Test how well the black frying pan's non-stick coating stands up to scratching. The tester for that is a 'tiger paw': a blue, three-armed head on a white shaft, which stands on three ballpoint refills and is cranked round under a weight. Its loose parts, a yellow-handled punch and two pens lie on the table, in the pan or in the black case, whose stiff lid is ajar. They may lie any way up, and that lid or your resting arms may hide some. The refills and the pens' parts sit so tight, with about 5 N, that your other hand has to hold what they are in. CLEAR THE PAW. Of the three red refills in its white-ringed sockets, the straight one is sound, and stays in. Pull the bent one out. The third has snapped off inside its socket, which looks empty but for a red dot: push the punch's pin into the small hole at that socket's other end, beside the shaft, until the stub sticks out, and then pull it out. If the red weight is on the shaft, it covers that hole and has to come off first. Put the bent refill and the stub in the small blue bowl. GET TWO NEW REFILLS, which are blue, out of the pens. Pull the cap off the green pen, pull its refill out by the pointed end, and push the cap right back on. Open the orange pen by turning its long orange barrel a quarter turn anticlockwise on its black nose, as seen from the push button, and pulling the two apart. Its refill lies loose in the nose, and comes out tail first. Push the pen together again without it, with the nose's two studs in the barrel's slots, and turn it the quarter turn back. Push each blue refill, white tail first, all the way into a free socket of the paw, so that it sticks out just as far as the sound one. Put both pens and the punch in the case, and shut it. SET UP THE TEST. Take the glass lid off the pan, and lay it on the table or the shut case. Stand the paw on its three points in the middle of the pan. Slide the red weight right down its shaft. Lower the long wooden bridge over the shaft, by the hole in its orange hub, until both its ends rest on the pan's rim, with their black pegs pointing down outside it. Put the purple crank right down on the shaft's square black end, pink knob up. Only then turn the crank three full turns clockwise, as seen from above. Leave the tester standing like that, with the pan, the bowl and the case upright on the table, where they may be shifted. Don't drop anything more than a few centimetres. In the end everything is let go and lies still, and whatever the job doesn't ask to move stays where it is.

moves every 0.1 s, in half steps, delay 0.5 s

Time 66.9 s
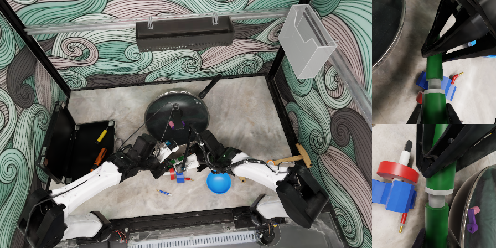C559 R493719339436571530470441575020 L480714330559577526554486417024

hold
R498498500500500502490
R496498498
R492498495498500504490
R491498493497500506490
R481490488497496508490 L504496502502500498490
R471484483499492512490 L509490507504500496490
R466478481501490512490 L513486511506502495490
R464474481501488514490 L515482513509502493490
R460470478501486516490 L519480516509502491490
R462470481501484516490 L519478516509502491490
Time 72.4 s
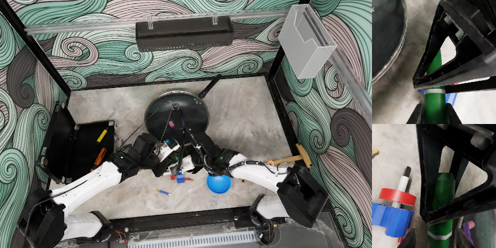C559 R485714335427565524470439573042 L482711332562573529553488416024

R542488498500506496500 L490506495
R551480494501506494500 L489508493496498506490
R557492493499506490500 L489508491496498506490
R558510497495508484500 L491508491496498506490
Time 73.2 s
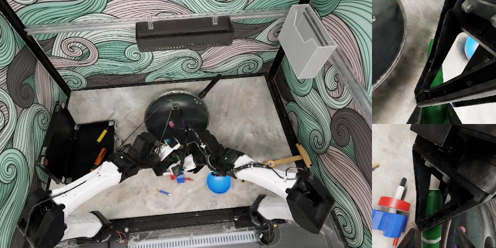C559 R487705332422559523472435571042 L483711332563572529552488416024

R548520504495512484500
R548518504495512484500
R544522506497512484500
R540526507497510484500
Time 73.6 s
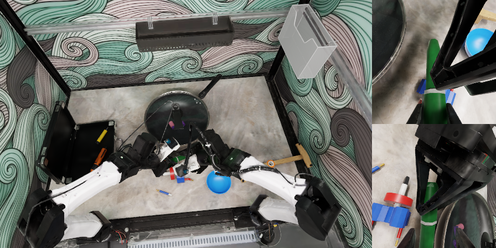C559 R489704331423560522471436571042 L482712331562574527553487416024

R537530509497510484500
R535530511495510484500
R535528511495512486500
R533528511497512486500
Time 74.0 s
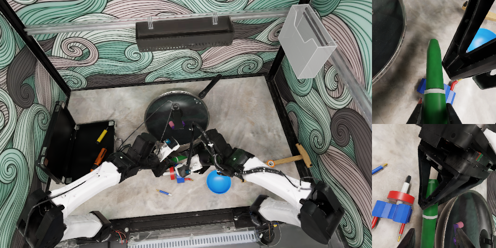C559 R491702330423560522471436572042 L482711331562573528553487416024

R529526509497510486500
R522524506499508488500
R516520505499506492500
R510514503500504496500
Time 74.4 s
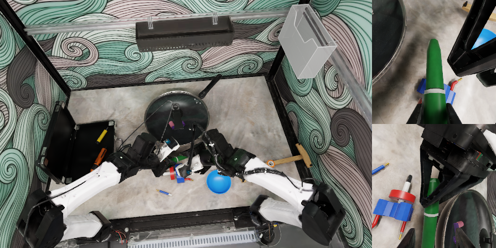C559 R492702330424561522470437572042 L482711331562573528553487416024

R506510501
R502508498
R500504498
hold
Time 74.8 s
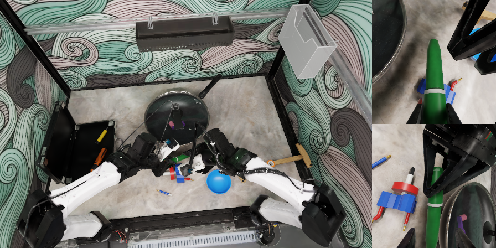C559 R495704331428565524470439573042 L482711331562573528553487416024

hold
hold
hold
hold
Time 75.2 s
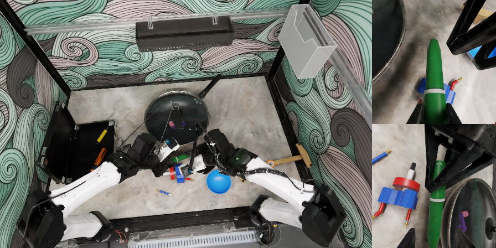C559 R496705331429565525470439574042 L482712331562573528553487416024

hold
L488492503502494502490
L473484508502490502490
L449472514502480502490
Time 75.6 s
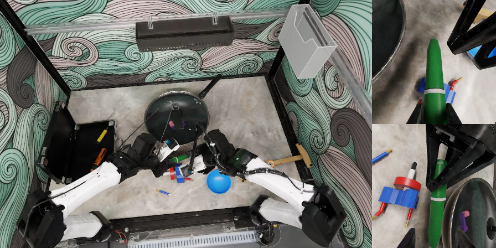C559 R496706331429565525470439574042 L482712331562573528553487416024

L426468518500470504490
L420472515497468506490
L417482513495466508490
L412490515493464509490
L412494515493464509490
L408502514493464507490
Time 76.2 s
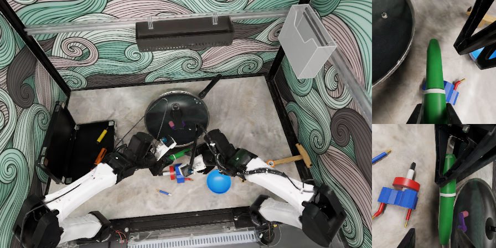C559 R496705331428565525470439573042 L476707334561571535559489420024

L408508514495462508490
L413516513495464508490
L415524513495464508490
L412530517496464506490
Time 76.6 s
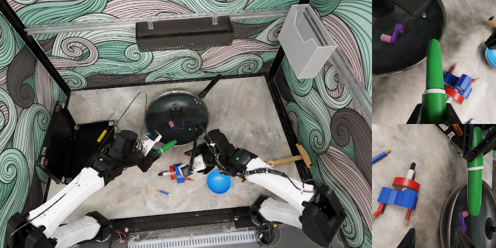C559 R496705331428565525470439573042 L464702337552571547573491432024

L414530517496466506490
L416530519497466506490
L418526523502466504490
L420524523504466504490
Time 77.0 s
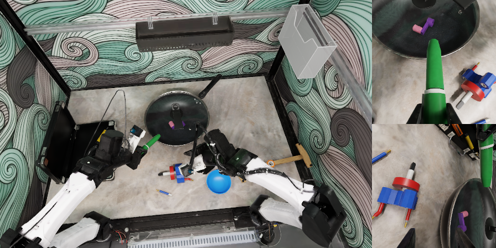C559 R496705331428565525470439573042 L451702340542572556584492447024

L417522527506464504490
L417516529506464504490
L419514529506466504490
L415514529506464504490
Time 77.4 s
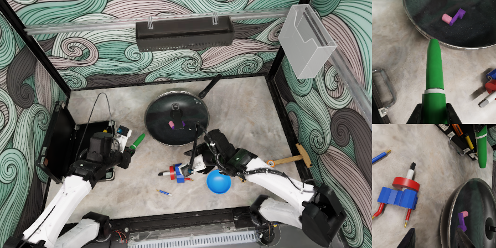C559 R496705331428565525470439573042 L437707342529574561593493464024

L413520529504464504490
L417522527504466504490
L415520527504464504490
L413518529504464504490
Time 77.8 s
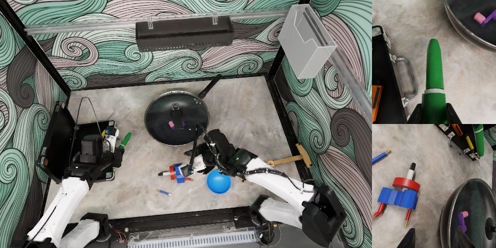C559 R496705331428565525470439574042 L422711346514573567599496485024

L415516529504464504490
L413520529504464504490
L411522529504464504490
L411522527504464504490
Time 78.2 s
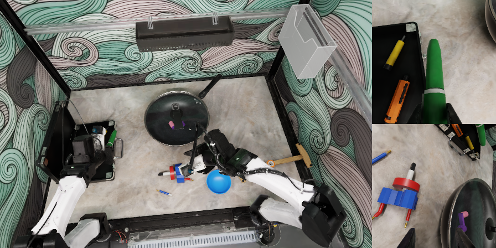C559 R496705331428565525470439574042 L410714349500572569600497503024

L411526527504462504490
L411528527506462504490
L415526527508464505490
L426534524507468507490
